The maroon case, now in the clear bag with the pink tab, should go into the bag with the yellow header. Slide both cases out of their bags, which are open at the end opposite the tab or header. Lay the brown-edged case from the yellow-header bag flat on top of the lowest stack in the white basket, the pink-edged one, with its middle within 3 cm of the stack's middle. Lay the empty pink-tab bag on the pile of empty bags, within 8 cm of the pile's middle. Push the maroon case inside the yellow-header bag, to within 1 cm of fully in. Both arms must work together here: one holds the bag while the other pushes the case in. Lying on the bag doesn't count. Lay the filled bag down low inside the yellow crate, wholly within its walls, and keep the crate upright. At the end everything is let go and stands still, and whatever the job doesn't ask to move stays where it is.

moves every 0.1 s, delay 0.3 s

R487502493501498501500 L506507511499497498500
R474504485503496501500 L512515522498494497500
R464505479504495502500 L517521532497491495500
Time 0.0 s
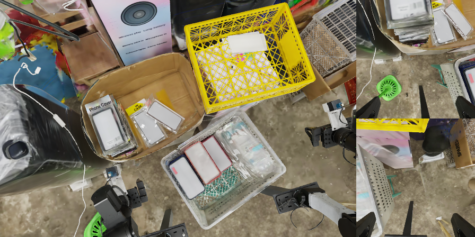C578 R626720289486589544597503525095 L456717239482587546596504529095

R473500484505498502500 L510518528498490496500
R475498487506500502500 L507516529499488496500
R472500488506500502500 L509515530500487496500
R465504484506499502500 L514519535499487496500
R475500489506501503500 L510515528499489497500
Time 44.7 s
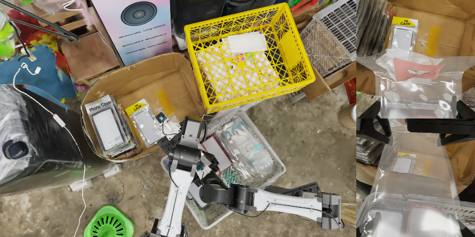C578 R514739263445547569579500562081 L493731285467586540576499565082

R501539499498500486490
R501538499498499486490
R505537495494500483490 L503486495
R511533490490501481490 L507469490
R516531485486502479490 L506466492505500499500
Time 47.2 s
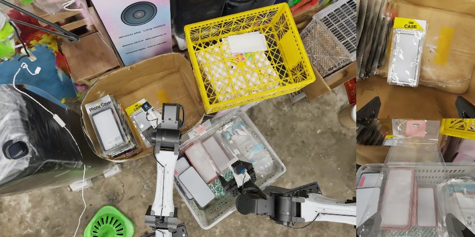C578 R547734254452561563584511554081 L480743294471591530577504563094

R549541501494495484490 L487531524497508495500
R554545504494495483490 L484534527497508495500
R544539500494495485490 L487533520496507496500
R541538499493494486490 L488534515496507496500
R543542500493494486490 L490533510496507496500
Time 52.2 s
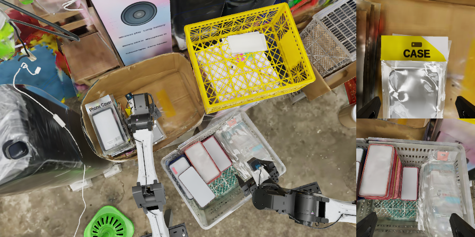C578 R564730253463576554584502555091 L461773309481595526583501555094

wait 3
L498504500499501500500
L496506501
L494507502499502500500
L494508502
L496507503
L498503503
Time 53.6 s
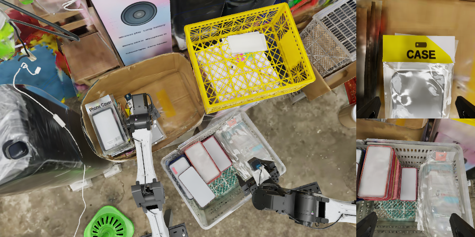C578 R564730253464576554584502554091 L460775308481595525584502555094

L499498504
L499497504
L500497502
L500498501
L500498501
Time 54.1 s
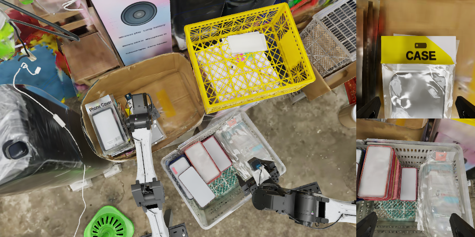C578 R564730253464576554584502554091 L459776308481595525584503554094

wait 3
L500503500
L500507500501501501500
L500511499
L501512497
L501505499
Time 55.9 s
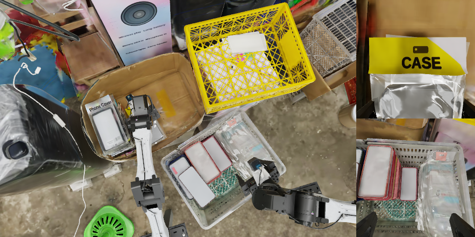C578 R564730253464576554584502554091 L459783310481595526585502553094

L501492499
L501492499
L500493500
L500495500
hold
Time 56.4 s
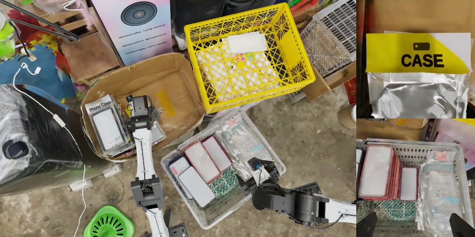C578 R564730253464576554584502554091 L459783309482595526585502553094

hold
hold
L501501499499500500491
L501501499499500500491
L500501499499500500482
L500501500499500499482
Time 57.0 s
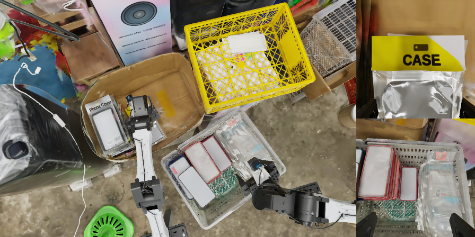C578 R564730253464576554584502554091 L459782309481594527585502553094

L500501500500500499482
L501501500500500499491
L501501501500500499491
R485504499503499502491 L505498505500506500491
R471507497506498504491 L509495509501512500490
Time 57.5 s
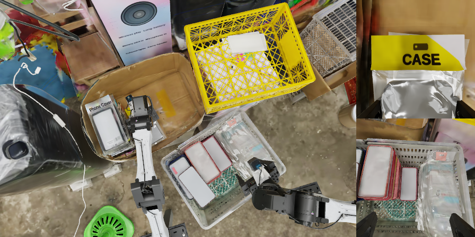C578 R564730253464576554584502554091 L459782308481595526585502553083

R464509498508498505482 L510494511501515500490
R461511500510500506482 L511489511502512499490
R460511503511501507482 L512484511502508499490
R462509503511501507482 L512485511502504499490
R461509503512501507482 L514484506501502500490
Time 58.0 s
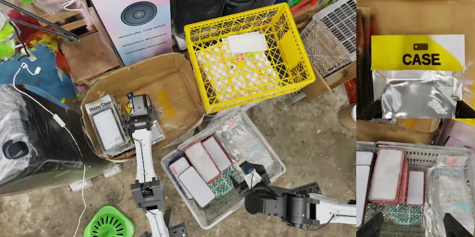C578 R555732251459573555582503557071 L459777311482594530589502546083

R460508503513500508488 L516487500500501500490
R463508503512500507495 L515491496
R462508503512500507500 L512482498501498501490
R460508503513500508500 L510469502505497503490
R462507502512500508500 L508468503506496503490
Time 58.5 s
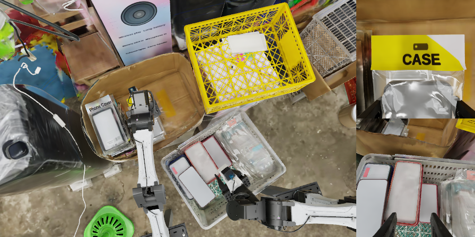C578 R541736249453565560581503559043 L462767314483592536591501542083

R476504503509501506500 L509459503508496503490
R489500505507502504500 L510450504511496503490
R499497506505502502500 L508456504510496503490
R502500505504502500500 L507453501511496503490
R503502504503502499500 L506452498511497502490
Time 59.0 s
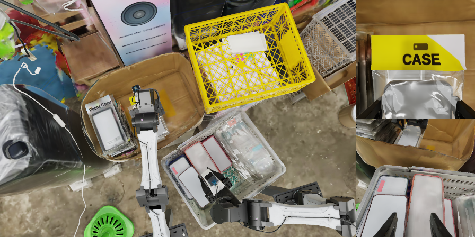C578 R525740248446554565579504562042 L466759314480591537590502543083

R504503504503502499500 L505454496510497502490
R504503503502502499500 L505448496512497502490
R503503502 L506445497513497502490
R501501501 L506449496512497501490
L512456487508496500490
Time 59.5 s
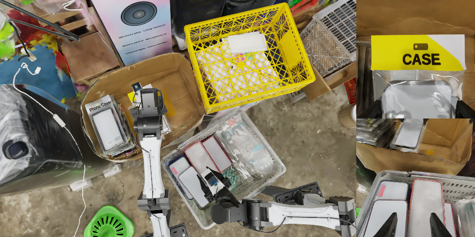C578 R525739249446551567579503561042 L468744314476585546590501545083

L517465476503494500490
L516477478501495500490
L519482476500494499490
L519487474500493498490
L522497470498491497490
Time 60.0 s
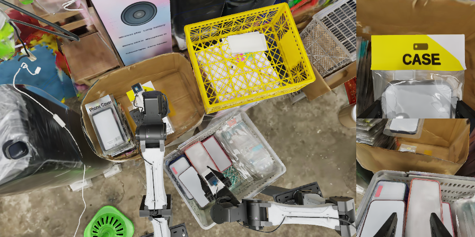C578 R525739250447550568580502560042 L471730311474581553588498547083

L525503470496491497490
L525504472497491497490
L524505474497490498490
L515504481498492499490
L513502483498492499490
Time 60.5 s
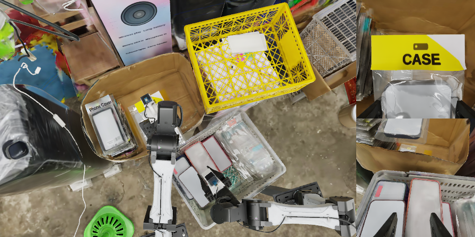C578 R525739250447550568580502560042 L481725298473583548586498551083

L511503483498492499490
L513504482497492499490
L510503486498494500490
L508502488498494500490
L506502489498495500490
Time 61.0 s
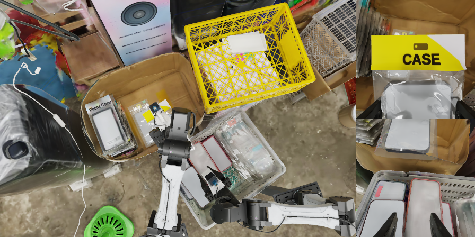C578 R525739250447550568580502560042 L489727291471586542582499557083

L506502489498495500490
L507502490499496501490
L506502491499496501490
L506501491499496501490
L505502491499496501490
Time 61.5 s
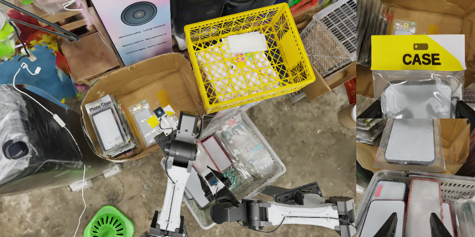C578 R525740250447550568580502560042 L493728287471588538580501560083

L504501493499496501490
L502501495500497501490
L500500496
L499500498
L499500498
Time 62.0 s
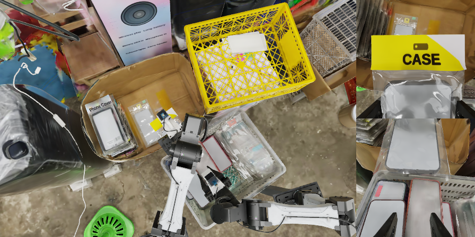C578 R525740250447550568580502560042 L495729285470589535579502561083

L500500498
hold
hold
hold
hold
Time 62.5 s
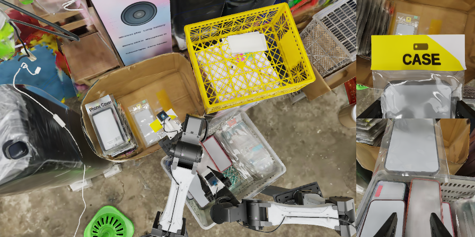C578 R525740250447550568580502560042 L495729284469589535578503563083

hold
hold
R500500500502499501500 L501492501504500502490
R500501501504499503500 L502485501508501504490
R500500501505500504500 L503479501511501506490
R498493502507500507500 L503475501513501506490
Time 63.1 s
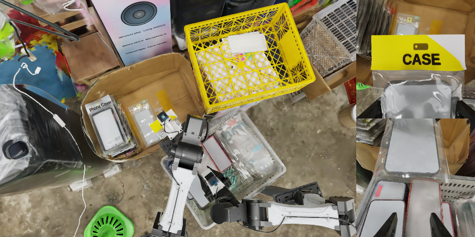C578 R525740250447550568580502560042 L495729284468588535577503563083

R497485503508501509500 L504468500517500510490
R498483504509501510500 L506465497520500514490
R499481505509502511500 L508461494522499517490
R499478505509502512500 L508458493524499518490
R499476505509502513500 L507457493525497518490
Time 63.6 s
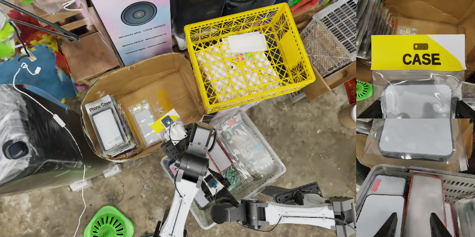C578 R525745249446548569578499562042 L497721281462580547579501561083

R499474505509502513500 L508459491525496518490
R500474504507502511500 L504470496519496513490
R500474504505502510500 L499481501513496508490
R501476503501502507500 L489501512500496499490
R502479503498502504500 L485517519490497492490
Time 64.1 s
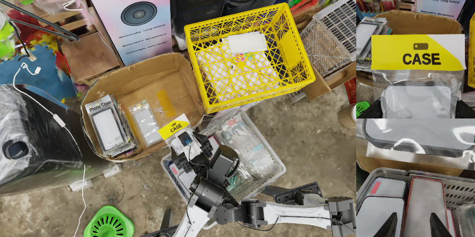C578 R525746249443539572578498563042 L504707275450555567581502559083

R503481503496502501500 L483530523483498486490
R502480503495502501500 L488543524477500484490
R502481502494502500500 L495554519473503482490
R502485501493501499500 L499555515473504481490
R502487501494501500500 L501544507479504485490
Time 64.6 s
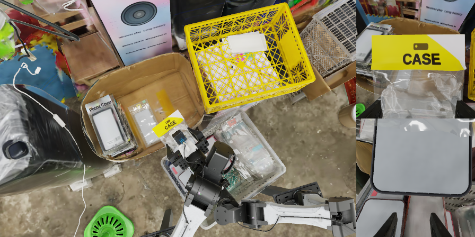C578 R525745249443538573578498562042 L498706279449557564577498564083

R502489502495501500500 L503538504481504486490
R502491503495501500500 L504534502483504487490
R501489504495501500500 L503533505484503488490
R501488504496501501500 L501534504484503490490
R500489504497501501500 L503526503487503493490
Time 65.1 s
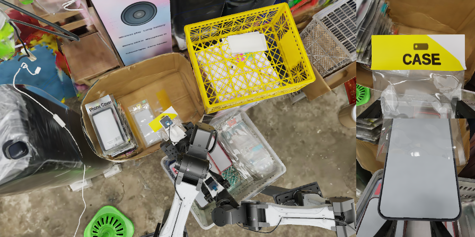C578 R525743249445544571579499562042 L495719283460577550577499564083

R500491504498501502500 L503519502491503495490
R499489505498501503540 L503513501493503497490
R499489505498501503540 L502512501494503498490
R499489504499501503533 L500511502495502499490
R499491502500501503513 L500511502495502499490
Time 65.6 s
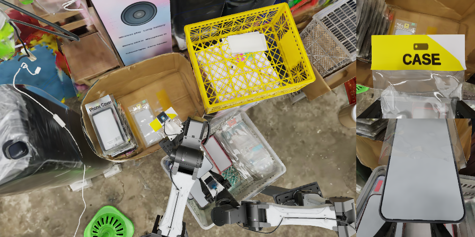C578 R525743248446548569578499562052 L496725284469586541577498564083

R500494500500501502507 L500511502495501499490
R501496500 L500508502497501500490
R501496500 L500503501
R501497500
R499495503
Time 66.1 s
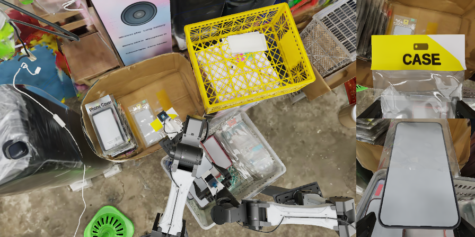C578 R525741249446548569579501561094 L496728285471588537578500563083

R497493505
R496492506
R496494507
R496498507
R495500506501499497500
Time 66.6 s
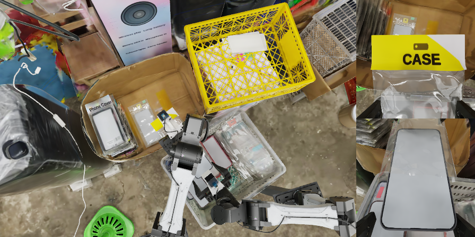C578 R524739250445547569579503561094 L496729285471588537578500562083

R495503504500498497500
R496507501500498496500
R497511500500498495500
R497511499501498495500
R497510499501498496500
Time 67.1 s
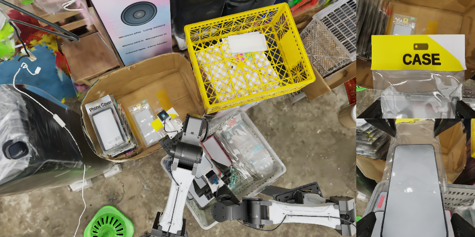C578 R523735252445545570580505559094 L496729285471588537578500562083

R496510499501498496500
R497510500500498497500
R497508500
R499504500
hold
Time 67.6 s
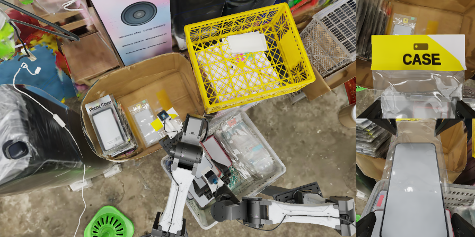C578 R523736252445547570580503560094 L496729285471588537578500562083

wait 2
R502501499
R505502497
R507503495500501500500
R510502494
R509499496
R508497496
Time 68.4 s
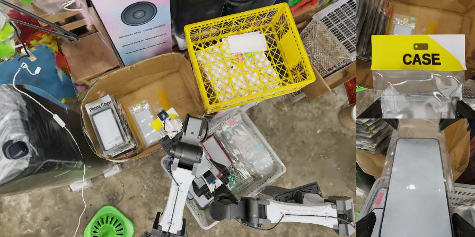C578 R523738252446548569579502561094 L496729285470588537578500562083

R507494497501501502491
R507493497501501502491
R507492497501501502482
R506491498501501502482
R505491499501501502482
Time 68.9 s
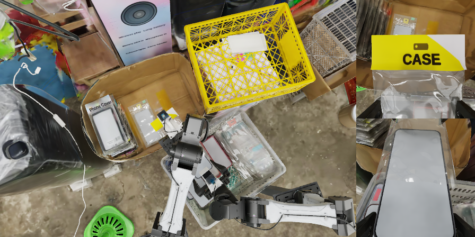C578 R524740252446549569579500562088 L496728285470588537578500562083

R504493500501502502482
R503493500501502502491
R502493501500502502491
R502493499499502500491
R503494496498502498490
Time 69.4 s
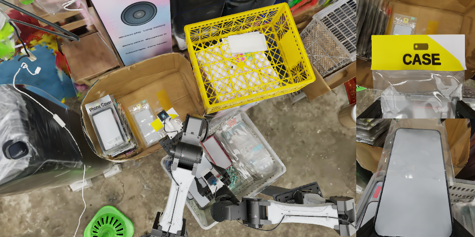C578 R525740251446549568579500562076 L496729285471588537578500562083

R505494492498501498490
R507496489498501498490 L498499501
R510498485 L497499502
R513499482 L496499502
R518501478 L497499502
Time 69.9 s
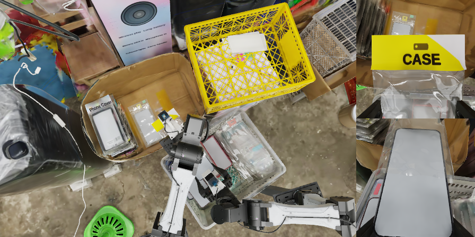C578 R526740249448551568579499561076 L497729284472589536579500562083

R522505475 L497500502
R525509472 L498501503
R526512472500501497490 L499500503
R527515472500501496490 L499499503
R527518472500501495490 L499499503
